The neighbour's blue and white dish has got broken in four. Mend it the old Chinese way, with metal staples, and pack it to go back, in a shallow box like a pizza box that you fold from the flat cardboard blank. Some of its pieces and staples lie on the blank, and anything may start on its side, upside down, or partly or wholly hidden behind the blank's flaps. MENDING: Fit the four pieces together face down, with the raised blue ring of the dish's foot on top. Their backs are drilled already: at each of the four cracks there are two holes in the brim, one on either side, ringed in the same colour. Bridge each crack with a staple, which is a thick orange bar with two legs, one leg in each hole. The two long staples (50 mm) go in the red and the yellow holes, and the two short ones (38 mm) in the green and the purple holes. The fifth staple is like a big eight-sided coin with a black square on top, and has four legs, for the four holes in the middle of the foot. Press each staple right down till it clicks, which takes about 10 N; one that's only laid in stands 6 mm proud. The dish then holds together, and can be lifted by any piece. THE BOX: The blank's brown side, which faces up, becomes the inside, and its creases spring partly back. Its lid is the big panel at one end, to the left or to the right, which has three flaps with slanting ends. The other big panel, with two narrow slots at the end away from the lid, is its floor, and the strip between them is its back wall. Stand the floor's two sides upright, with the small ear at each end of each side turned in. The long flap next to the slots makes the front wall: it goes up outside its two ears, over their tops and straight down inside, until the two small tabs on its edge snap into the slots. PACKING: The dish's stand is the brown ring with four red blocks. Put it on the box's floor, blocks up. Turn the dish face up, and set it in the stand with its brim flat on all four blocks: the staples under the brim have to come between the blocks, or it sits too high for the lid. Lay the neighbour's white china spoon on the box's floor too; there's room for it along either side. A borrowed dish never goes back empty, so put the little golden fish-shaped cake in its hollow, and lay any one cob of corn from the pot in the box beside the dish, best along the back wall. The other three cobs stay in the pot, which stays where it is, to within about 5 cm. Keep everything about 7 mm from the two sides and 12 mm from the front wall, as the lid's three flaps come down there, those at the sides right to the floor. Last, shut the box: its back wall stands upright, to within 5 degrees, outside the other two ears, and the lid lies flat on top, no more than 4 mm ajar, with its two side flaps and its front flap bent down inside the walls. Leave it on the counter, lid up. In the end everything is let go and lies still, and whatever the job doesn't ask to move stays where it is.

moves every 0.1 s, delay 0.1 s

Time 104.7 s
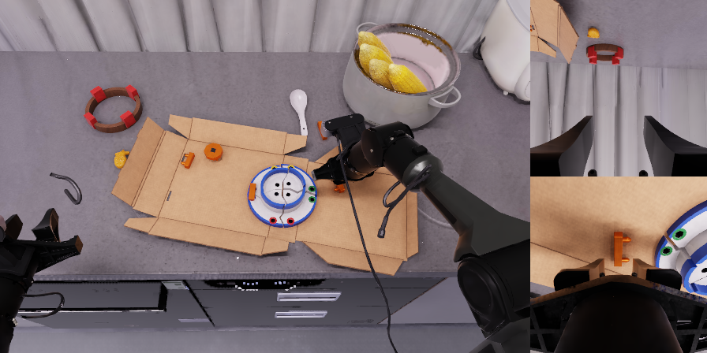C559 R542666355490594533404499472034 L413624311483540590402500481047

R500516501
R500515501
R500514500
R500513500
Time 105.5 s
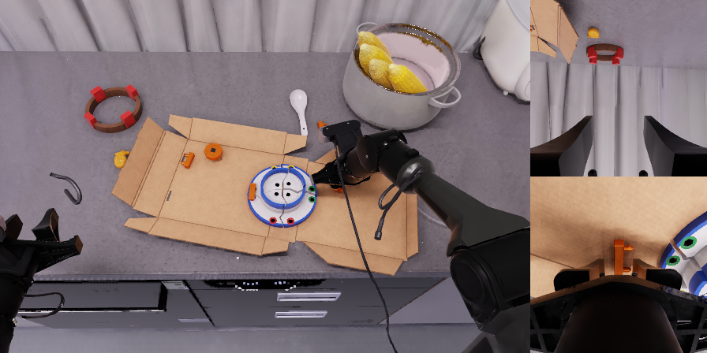C559 R542671356490594533404500472034 L413624311483540590402500481047

R500505498
R500505498
R500505498
R500504499
R500503499
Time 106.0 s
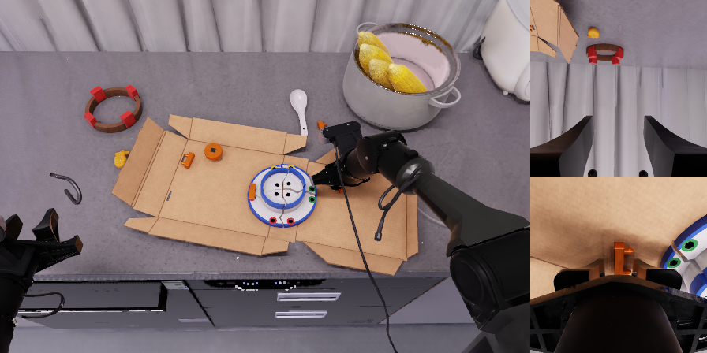C559 R542672356490594533404500472034 L413624311483540590402500481047

hold
hold
hold
hold
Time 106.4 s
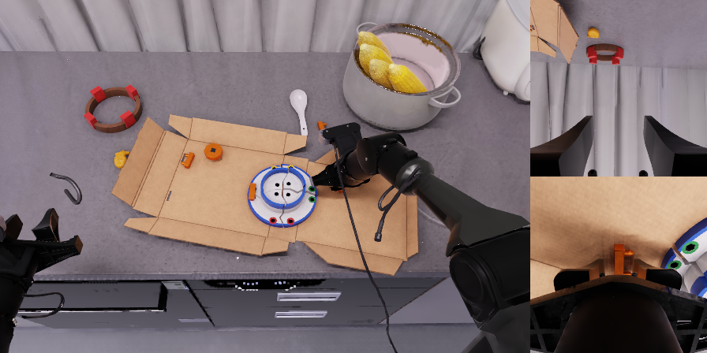C559 R542672356490594532404500472034 L413624311483540590402500481047

R500500500500501500467
R500500500500500500467
R500500500500500500481
R500500500500500500491
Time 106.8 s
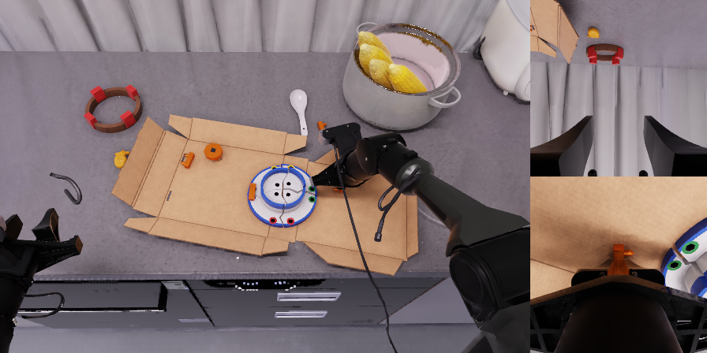C559 R542672356490594532404500472010 L413624311483540590402500481047

R500500500500500500491
R500500500500500500491
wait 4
R500493500 L512490509499503493519
R500486500 L525479518499506485519
R504478506505494497491 L546485528492511474510
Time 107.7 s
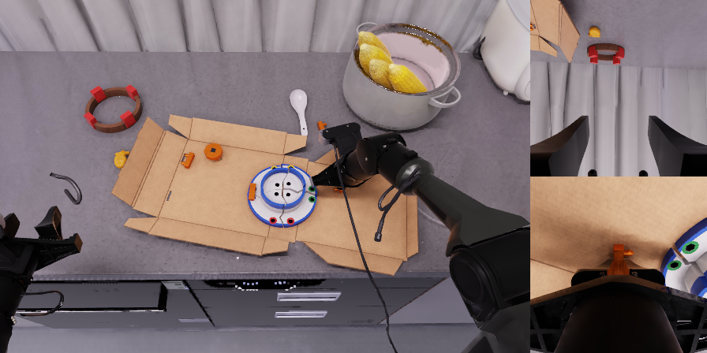C559 R542672356490594532404500472011 L414622313485540590402503482060

R507470512511488493491 L561498532485514467500
R511465520520478487491 L574508530479517463500
R514463527527471482491 L581511526476518463500
R514463529531466477491 L586508519475518464500
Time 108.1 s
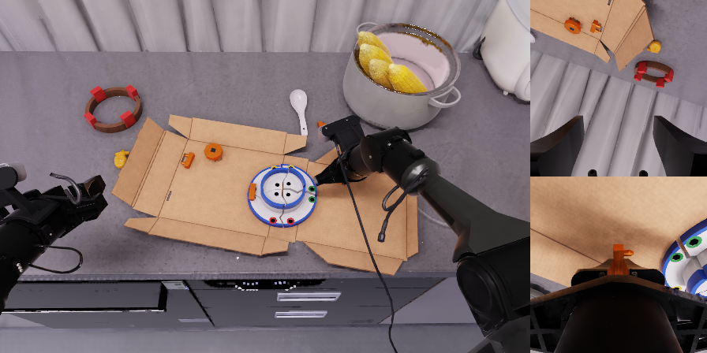C559 R543666359492591541410510459011 L432621324514554583406535493065

R513463527531466475491 L589505514475519466500
R510461525531466473491 L591503507474519467500
R507457523532466472491 L593496500474519467500
R502454519532467471491 L594492493473519467500
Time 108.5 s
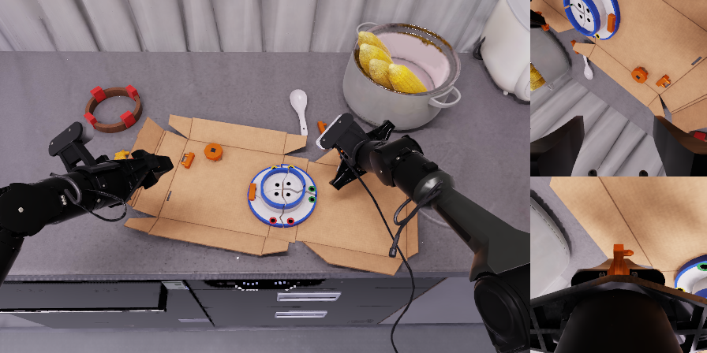C559 R546657365492577564438546436011 L459625333549563561423564495065

R498453516533467471491 L594488487472520467500
R491452510533467471491 L593484480471521468500
R487451506533467470491 L593479475471522467500
R481452499533467471491 L580486468471520471500
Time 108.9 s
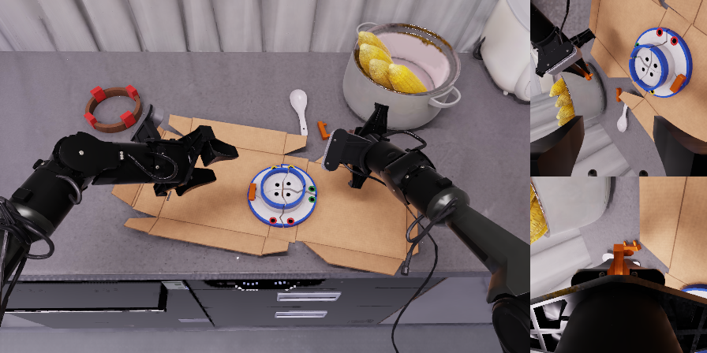C559 R546647369486558580483579441011 L487626336575557533445582485065

R477453495533467471491 L566492463471519475500
R471457487533466472491 L541489464479514483500
R468460481533466472491 L522482468488511488500
R464464473532466473491 L511474471495508490500
